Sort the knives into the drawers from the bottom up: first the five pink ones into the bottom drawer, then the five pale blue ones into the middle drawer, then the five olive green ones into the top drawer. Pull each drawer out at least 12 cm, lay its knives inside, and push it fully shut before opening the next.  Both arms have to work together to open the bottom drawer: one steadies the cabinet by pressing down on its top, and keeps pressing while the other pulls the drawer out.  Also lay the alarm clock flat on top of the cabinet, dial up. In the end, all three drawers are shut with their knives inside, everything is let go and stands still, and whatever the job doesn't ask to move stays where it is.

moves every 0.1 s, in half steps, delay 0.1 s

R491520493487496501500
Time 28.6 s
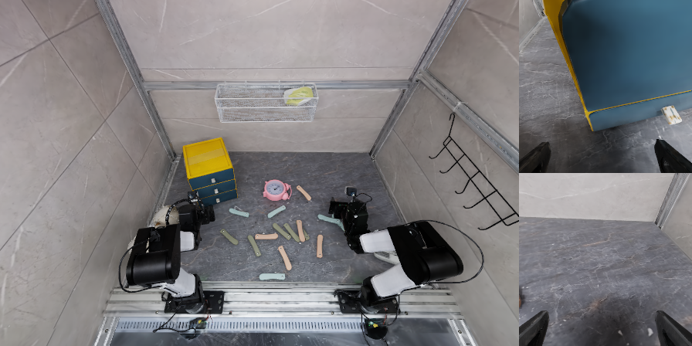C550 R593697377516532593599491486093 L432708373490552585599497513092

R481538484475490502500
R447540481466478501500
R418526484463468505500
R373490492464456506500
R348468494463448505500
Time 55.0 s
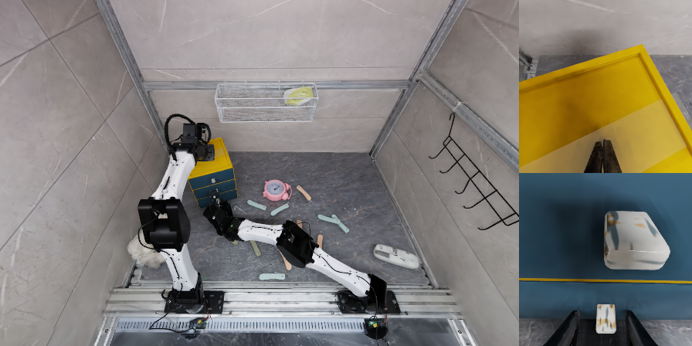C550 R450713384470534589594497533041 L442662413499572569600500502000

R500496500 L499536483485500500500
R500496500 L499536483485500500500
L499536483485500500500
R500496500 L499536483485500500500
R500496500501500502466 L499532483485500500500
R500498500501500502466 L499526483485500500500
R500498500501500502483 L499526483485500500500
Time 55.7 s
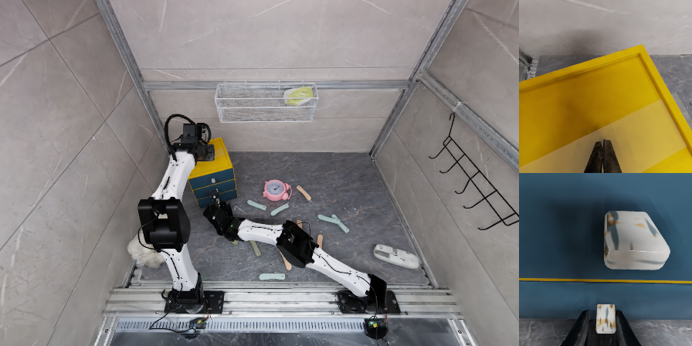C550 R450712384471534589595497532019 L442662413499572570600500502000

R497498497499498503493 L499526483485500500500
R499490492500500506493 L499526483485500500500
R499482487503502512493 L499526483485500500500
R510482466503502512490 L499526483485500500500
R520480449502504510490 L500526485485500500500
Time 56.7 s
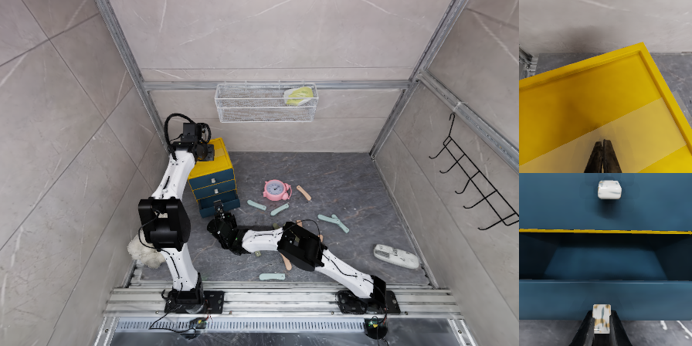C550 R457712367469532590595499533014 L442662412499573568600500502000

R538488409497506499490 L499524487489500500500
R532490420 L499524487489500500500
R527490430498502496490 L499524487489500500500
R520490449 L499524487489500500500
R516490461 L500524489489500500500
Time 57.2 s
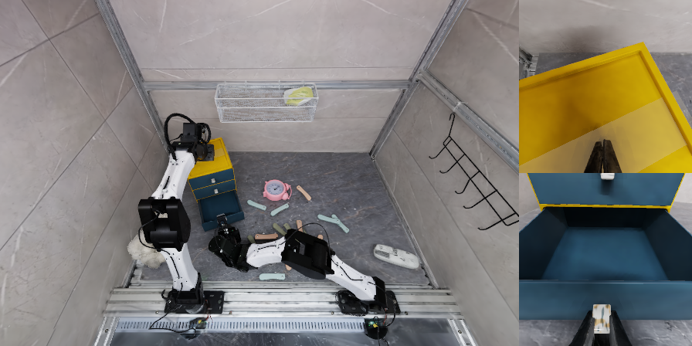C550 R461712353470533590595499532014 L442662412499573568600500502000

R510490476 L499524487489500500500
R508490484 L500524489489500500500
R507490486 L500524489489500500500
R507490486 L500524489489500500500
R507490486 L499524487489500500500
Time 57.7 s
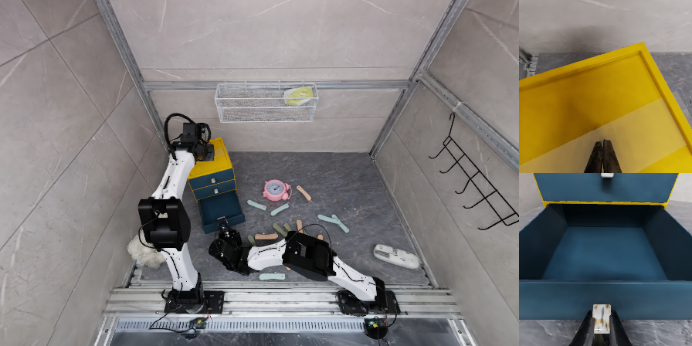C550 R462712351470533590595499532014 L442662412499573568600500502000

R506490489 L500524489489500500500
R504490494 L500524489489500500500
R504490498 L500524489489500500500
R503490501 L500524489491500499500
R502490504 L500524489491500499500
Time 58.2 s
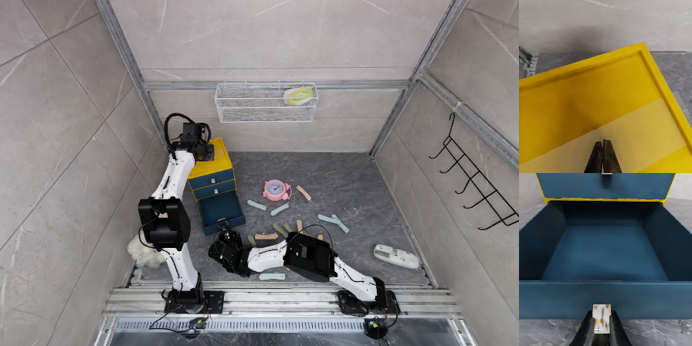C550 R463712349470534589595499532014 L442662412499574568600500502000

R502490504 L500524489491500499500
R502490504 L500524489491500499500
R502490504 L500524489491500499500
R502490504 L500524489491500499500
R502492504 L500524489489500500500
R502492504 L500524489489500500500
R502492504 L500524489491500499500
R502492504502500499518 L500524489491500499500
R502490504502500499518 L500524489491500499500
R509464501500504500514 L497524488489498500500
R512454493494504502500 L500524489491498499500
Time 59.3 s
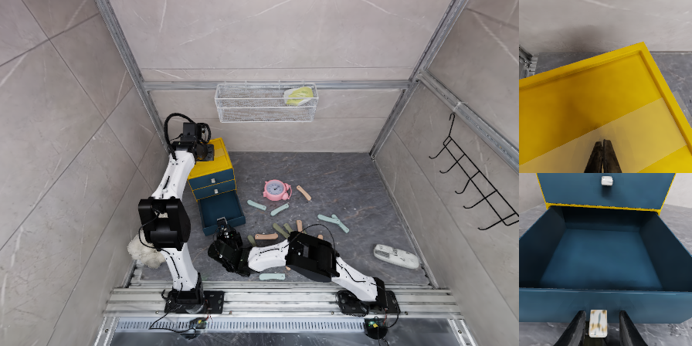C550 R464707350472532590595495531030 L442662412499574568600500502000

R510456472489492505500 L500524489491500499500
R503458455487482510500 L500524489491500499500
R534482456479472507500 L500524489491500499500
R559506465472466501500 L500524489491500499500
R590524487467464494500 L500524489491498499500
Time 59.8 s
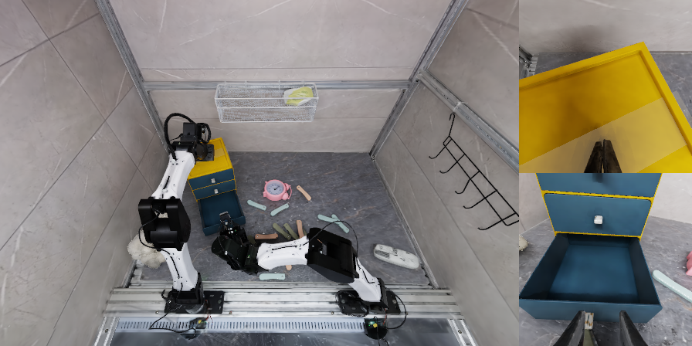C550 R471694345468535588593494536030 L442662412499574568600500502000

R596522506465464495500 L500524489489498500500
R603522524465466495500 L500524489489500500500
R603524529465464493500 L500524489491500499500
R605536539465464493500 L500524489491500499500
R609546548465466493500 L500524489491500499500
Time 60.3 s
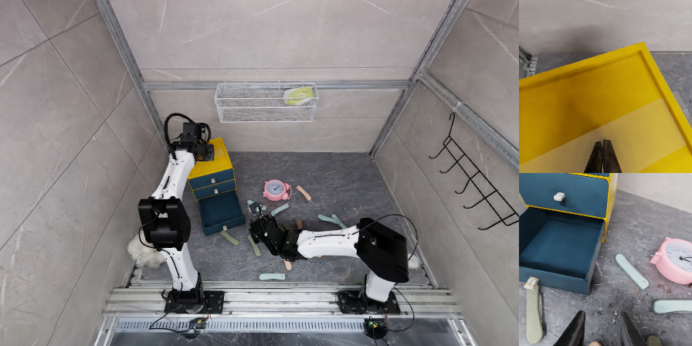C550 R498691351460550577586493550030 L442662412499574568600500502000

R620556570465472493505 L500524489491500499500
R627558582467476494505 L500524489491500499500
R627554592471478497505 L500524489491500499500
R623550594471480499500 L499524487491498499500
R607552592474480500500 L499524487491498499500
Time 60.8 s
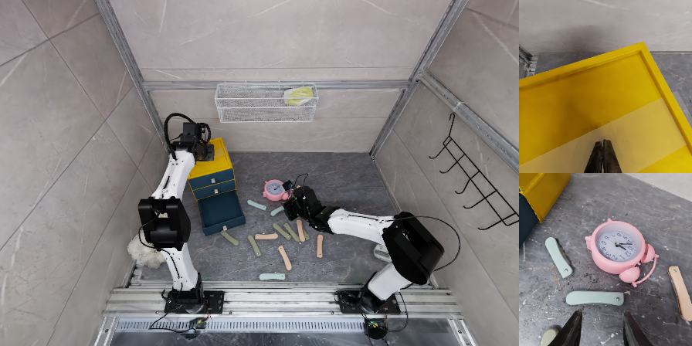C550 R533695373464563569585493552037 L442662412499574568600500502000

R590554597476482504500 L500524489491500499500
R562560593478484505505 L500524489491500499500
R551568581479488507505 L500524489491500499500
R526560557480490510500 L500524489491498499500
R509552544484492513500 L499524487491498499500
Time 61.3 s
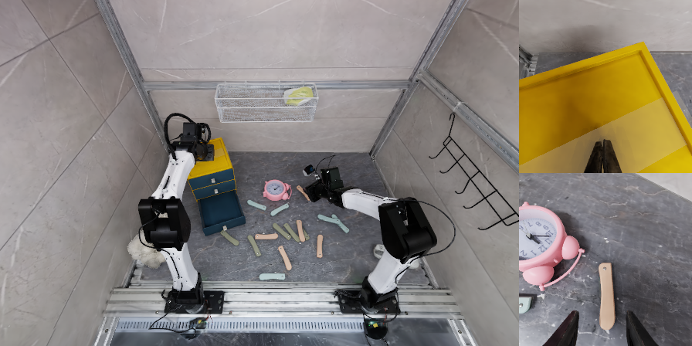C550 R557700394469570564585491551042 L442662412499574568600500502000

R492542523486492514500 L500524489491500499500
R481536512486492514500 L500524489491500499500
R477536503486494514500 L500524489491500499500
R477534503487494516500 L500524489491500499500
R477536503487496516500 L500524489491498499500
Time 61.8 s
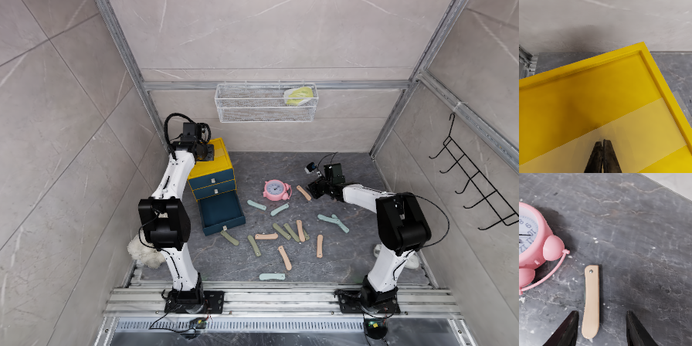C550 R560701398468571563584491553042 L442662412499574568600500502000

R479536502487496516500 L500524489491498499500
R482532503488498514500 L500524489491500499500
R487520501492500512500 L500524489491500499500
R491504504498500510500 L500524489491500499500
R495496504 L500524489491500499500
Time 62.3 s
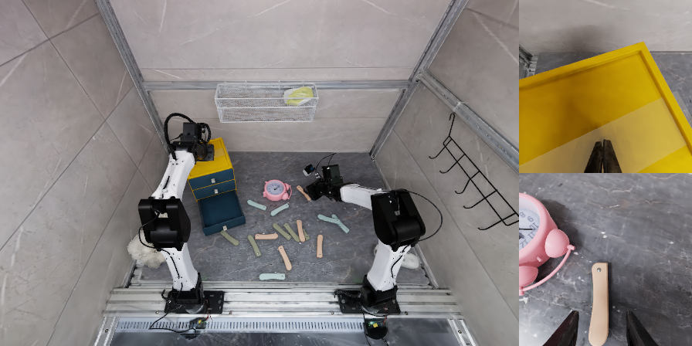C550 R557707397463573557583499555042 L442662412499574568600500502000

R498496505 L500524489491498499500
L499524487491498499500
L499524487491500499500
L500524489491500499500
L500524489491500499500
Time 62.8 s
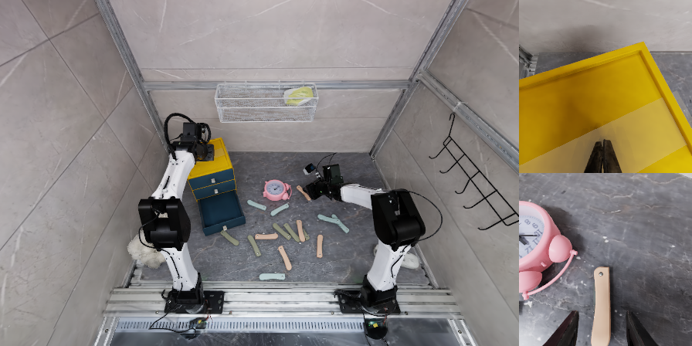C550 R557706398461571558583500555042 L442662412499574568600500502000

L500524489491498499500
L498524490491498499500
R496506512504502498500 L500524489491500499500
R492508523506506500500 L500524489491500499500
R484532530506504498500 L500524489491500499500
R480550530 L500524489491498499500
R480554525501502497500 L499524487491498499500
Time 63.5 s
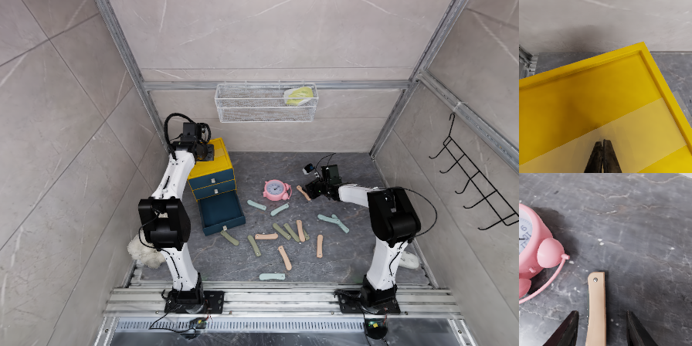C550 R557711402463571560585500553042 L442662412499574568600500502000

R478550515499500498500 L500524489491500499500
R481528512 L500524489491500499500
R485512511502500499500 L500524489491500499500
R488502507 L500524489491500499500
R491500504 L500524489491500499500
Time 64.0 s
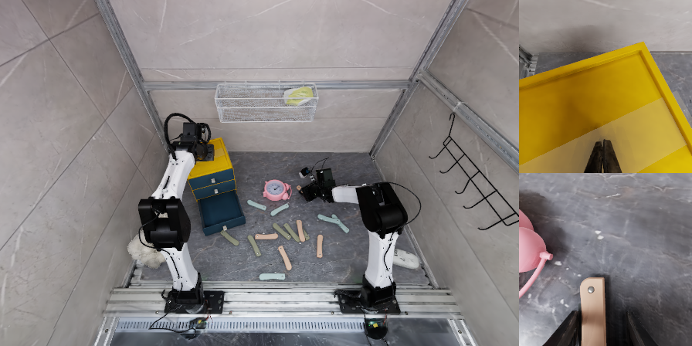C550 R555718404463572559585500553042 L442662412499574568600500502000

R493502499 L499524487491498499500
R492504497 L499524487491498499500
R492502497 L500524489491500499500
R492504497 L500524489491500499500
R495502498 L500524489491500499500
L500524489491498499500
L500524489491498499500
